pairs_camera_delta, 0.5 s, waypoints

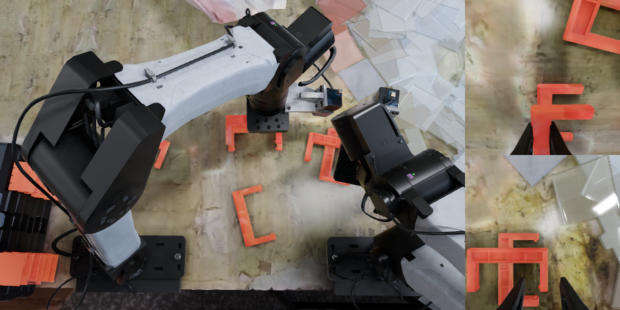R 222 3 668, 15 -16 97, 97 20 -12, 39. L 60 -66 697, 6 23 97, 0 97 -23, 18. Camera 708, -6 -25 -97

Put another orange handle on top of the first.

R: position x=+2 y=+5 z=+17 rotation rx=+0.0 ry=+0.1 rz=+0.5 grip=-1 | L: position x=+4 y=+8 z=+12 rotation rx=-0.1 ry=-0.1 rz=-0.3 grip=-17
